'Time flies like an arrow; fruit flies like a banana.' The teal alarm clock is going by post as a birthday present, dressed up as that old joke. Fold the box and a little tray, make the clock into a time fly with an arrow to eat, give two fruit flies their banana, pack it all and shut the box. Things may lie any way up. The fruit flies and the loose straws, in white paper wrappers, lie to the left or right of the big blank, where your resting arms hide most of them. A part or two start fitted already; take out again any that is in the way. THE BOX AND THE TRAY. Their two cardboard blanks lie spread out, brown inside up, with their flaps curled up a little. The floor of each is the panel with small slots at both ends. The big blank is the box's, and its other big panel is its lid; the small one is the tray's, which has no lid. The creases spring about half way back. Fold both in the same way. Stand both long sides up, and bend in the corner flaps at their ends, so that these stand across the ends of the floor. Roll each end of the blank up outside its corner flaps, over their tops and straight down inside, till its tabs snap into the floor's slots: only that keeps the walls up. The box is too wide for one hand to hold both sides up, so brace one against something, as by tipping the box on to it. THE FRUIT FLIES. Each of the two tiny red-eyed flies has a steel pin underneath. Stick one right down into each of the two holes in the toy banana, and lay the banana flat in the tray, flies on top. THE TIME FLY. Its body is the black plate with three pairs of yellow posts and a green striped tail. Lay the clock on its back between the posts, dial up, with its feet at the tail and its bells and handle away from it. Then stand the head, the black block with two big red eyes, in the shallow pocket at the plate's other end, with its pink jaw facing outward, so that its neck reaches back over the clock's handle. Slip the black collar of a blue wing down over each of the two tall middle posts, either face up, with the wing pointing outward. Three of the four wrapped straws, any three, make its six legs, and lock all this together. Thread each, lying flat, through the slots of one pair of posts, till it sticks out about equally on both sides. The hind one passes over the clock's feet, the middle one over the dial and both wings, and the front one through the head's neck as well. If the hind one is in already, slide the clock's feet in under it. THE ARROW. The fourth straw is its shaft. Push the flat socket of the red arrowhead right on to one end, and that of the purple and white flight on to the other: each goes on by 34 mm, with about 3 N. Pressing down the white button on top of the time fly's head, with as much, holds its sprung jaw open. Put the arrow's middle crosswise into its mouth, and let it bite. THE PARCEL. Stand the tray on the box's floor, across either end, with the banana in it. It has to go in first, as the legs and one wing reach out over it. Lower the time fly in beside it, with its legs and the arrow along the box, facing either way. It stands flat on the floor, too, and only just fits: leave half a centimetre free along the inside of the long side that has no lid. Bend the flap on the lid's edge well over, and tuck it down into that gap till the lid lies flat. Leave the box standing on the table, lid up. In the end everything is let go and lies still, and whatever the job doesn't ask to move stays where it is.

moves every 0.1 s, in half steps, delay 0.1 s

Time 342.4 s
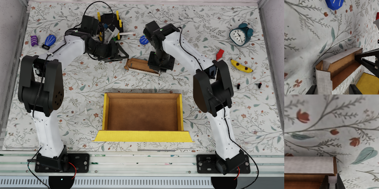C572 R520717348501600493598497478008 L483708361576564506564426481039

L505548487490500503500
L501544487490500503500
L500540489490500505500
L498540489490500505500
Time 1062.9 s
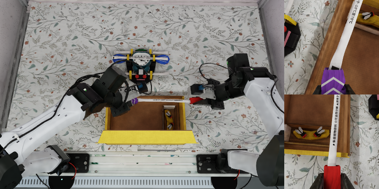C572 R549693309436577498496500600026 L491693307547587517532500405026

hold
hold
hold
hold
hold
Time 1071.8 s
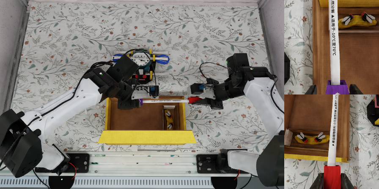C572 R547692309433574497496499600026 L499694308548588498497499400041

R516514502500500489500 L489506500
R516514502500500489500 L489506500
R515514501500500489500 L489506500
R515514501500500489500 L489506500
R515514501500500489500 L489506500
R516514502500502489500 L490506498
R516514502500502489500 L492506499
R515514501498502489500 L494504500
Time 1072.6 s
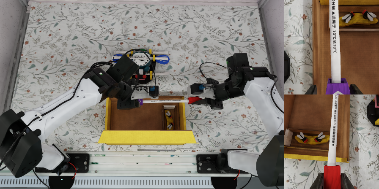C572 R547692309433574497495499600026 L499694308547588498497499400041

R515514501498500489500 L494504500
R515514501500500489500 L496504499
R516514502500502489500 L496504499
R516514502500502489500 L496502500
R516514502500502489500 L496502499
R515514501500500489500 L496504499
R515514499498500489500 L496502500
R513512501499500491500 L496502500
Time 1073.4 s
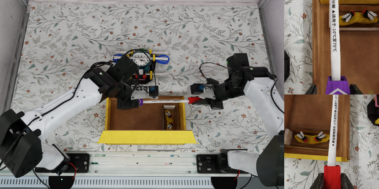C572 R547692309433574497495499600026 L499694308547588498497499400041

R511510500498500493500 L496502500
R511510500498500493500 L496502500
R511510500498500493500 L496502500
R511510500498500493500 L496502499
R511510500498500493500
R511510500498500493500
R509508499498500493500
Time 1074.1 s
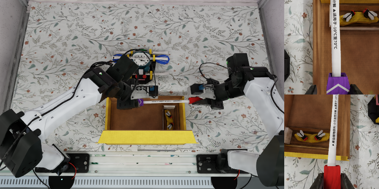C572 R548692309434575497495499600026 L498694308547588498498499400041

R506506500
R504504500
hold
hold
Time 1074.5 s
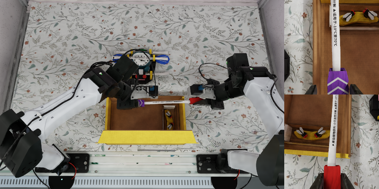C572 R549693309436577497495500600026 L498694308546589498498499400041

hold
hold
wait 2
R485474516 L491472501
R472446530 L480446501
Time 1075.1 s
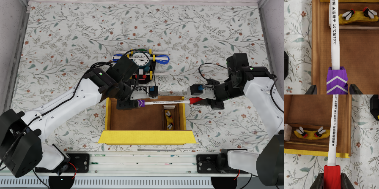C572 R549693309436577497495500600026 L498695308546589498498498400041

R453454551501502503500 L476422502
R441478555 L481404506504502495500
R444504547494506504500 L485416499504506495500
R440512556496508505500 L492438503494498498500
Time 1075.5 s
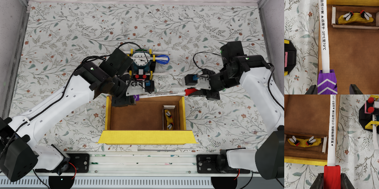C572 R543688316437577496493499600026 L494685309546589500501499400041

R435506565502508505500 L498456512487490499500
R437502566506508507500 L504464517484484498500
R433510564506508507500 L510484525479478499492
R433520564505508508500 L511502528475472499492
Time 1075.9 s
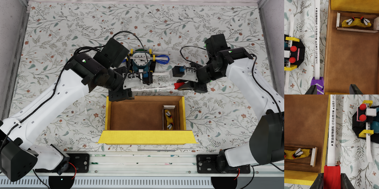C572 R535690322437577495495502600026 L493677312547588501505499400041

R439520560505506508500 L512506526475474497495
R452540548505506508500 L513508533476470495494
R464554540508504507500 L517506539474466495494
R472546528508504507500 L520502533479472494500
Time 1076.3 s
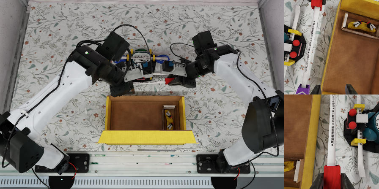C572 R526696330435576497497502600026 L493679316546589499521487403029

R480532514504502506500 L519504535479468494495
R486512510504500506500 L517506539477466493495
R488500508505500504500 L518508549473460492493
R488500504 L519510556471456491495
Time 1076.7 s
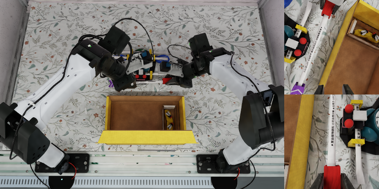C572 R525701332435576498498501600026 L494680322546589498538478410022

R488502504 L518512554471456493492
R488502504 L519510552471456493495
R490502503 L519508552471456493493
R490502503 L515512551471454493500
